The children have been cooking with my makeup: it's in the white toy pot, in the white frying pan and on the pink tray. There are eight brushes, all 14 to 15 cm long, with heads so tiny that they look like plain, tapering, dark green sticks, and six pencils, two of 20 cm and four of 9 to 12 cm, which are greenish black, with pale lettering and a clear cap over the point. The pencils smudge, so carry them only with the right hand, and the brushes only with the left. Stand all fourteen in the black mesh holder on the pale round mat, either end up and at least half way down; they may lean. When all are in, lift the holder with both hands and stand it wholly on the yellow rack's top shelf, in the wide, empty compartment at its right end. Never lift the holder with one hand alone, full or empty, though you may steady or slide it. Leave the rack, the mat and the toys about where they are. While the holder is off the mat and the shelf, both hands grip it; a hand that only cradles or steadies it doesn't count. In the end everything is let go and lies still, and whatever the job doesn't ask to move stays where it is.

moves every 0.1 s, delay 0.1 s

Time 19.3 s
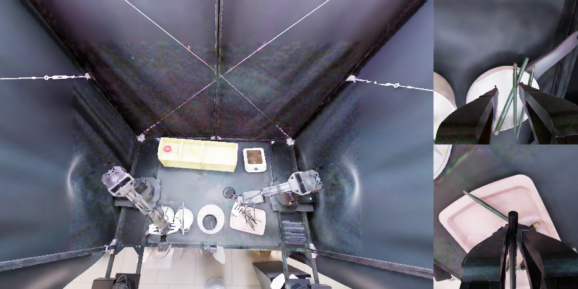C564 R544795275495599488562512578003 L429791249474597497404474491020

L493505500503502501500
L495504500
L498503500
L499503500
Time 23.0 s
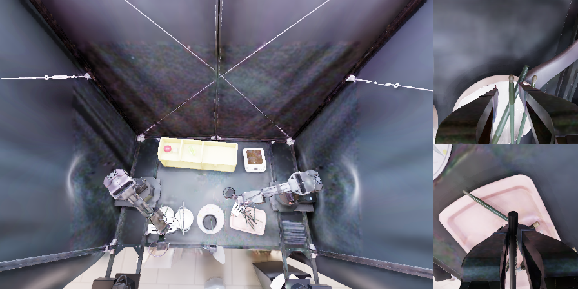C564 R544795275495599488562512578003 L425800251473596501404473492014

R482478490500488510498 L500501500500499500492
R476469485500484514498
R482476488500488511498
R481475487500488512498 L501494500
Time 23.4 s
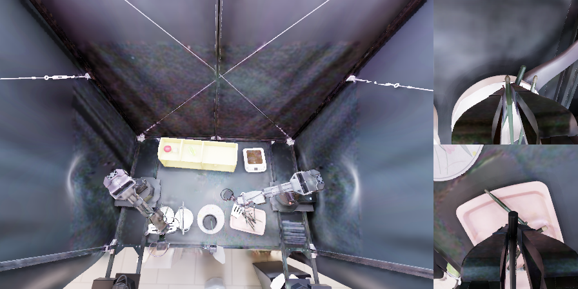C564 R538789272486598487549518585003 L425800250473596501404473492004

R478472485501485513498 L502489500
R473465482501483516498 L505475499499500499497
R472463481500482516498 L511463496497500498497
R472462481500482517498 L514467495496499497497
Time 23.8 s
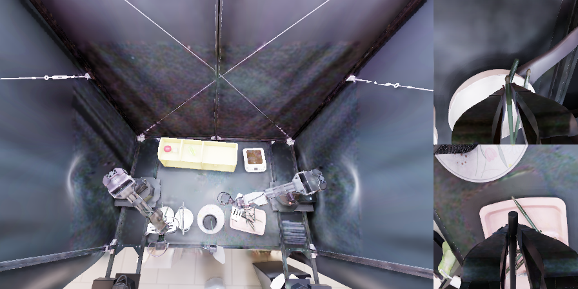C564 R532781268476596485532523592003 L424796251472596501404472493004

R472462481500482517498 L514478497495498498497
R481473486500489512498 L511488497496498498497
R481473486499489511498 L511489497496499498497
R478468484499485513498 L512488496496500497497
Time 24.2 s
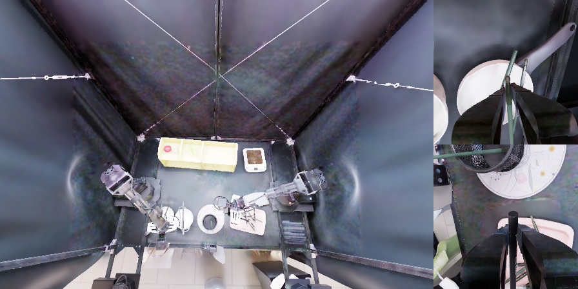C564 R525772264465592480512525596003 L427790251473596498404473493004

R482474487499489511498 L511489496496499498497
R481474486499489511498 L512489496496499498497
R478470484500486513498 L513488496495499498497
R483476487500490510498 L511489496496499497497
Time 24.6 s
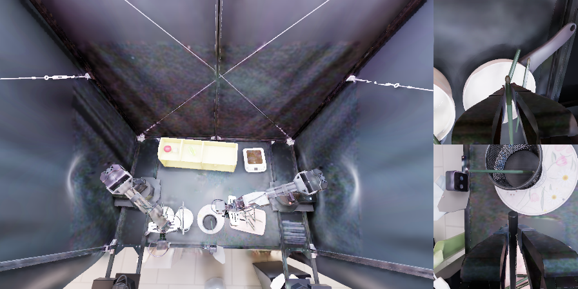C564 R519764260458587474493526596003 L429788251474596495404473494004

R481475486499489511498 L511488496496499497497
R478471483499486513498 L512488496496499498497
R482476487499490510498 L511489496496499498497
R481475488499490511498 L512489497496499498497
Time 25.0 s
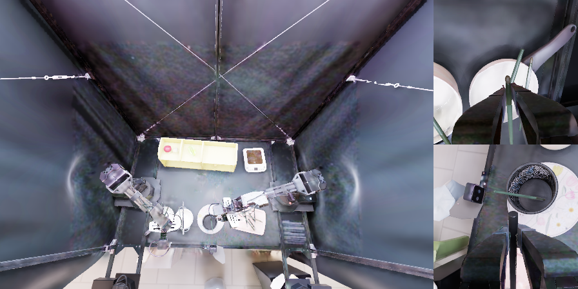C564 R513756256452581467476523594003 L431786250475596492404474494004

R477470486499487513498 L513488496495499498497
R482476489499490510498 L511489497496499498497
R481474489499490510498 L512488497496499497497
R478469488499487513498 L513487496495500497497
